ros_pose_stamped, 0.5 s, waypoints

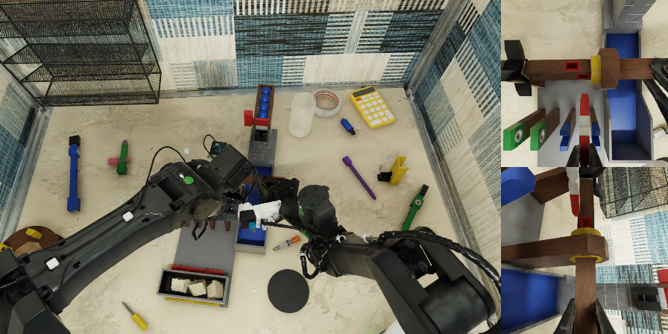R 379 -81 110, 76 59 -26, 37 -7 93, 18. L 318 15 145, 37 -6 -93, -19 -98 -1, 9. Camera 19 -46 827, 49 -2 -87, -5 -100 -1
right_pose: {position: {x: 0.3792, y: -0.0813, z: 0.1099}, orientation: {x: 0.447, y: 0.657, z: 0.578, w: 0.187}}
right_gripper: {position: 0.0177}
left_pose: {position: {x: 0.3178, y: 0.0152, z: 0.1450}, orientation: {x: 0.977, y: -0.093, z: 0.192, w: 0.012}}
left_gripper: {position: 0.0092}

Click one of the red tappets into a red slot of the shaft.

right_pose: {position: {x: 0.3792, y: -0.0813, z: 0.1099}, orientation: {x: 0.447, y: 0.657, z: 0.577, w: 0.187}}
right_gripper: {position: 0.0000}
left_pose: {position: {x: 0.3284, y: 0.0137, z: 0.1485}, orientation: {x: 0.975, y: -0.085, z: 0.203, w: 0.017}}
left_gripper: {position: 0.0000}
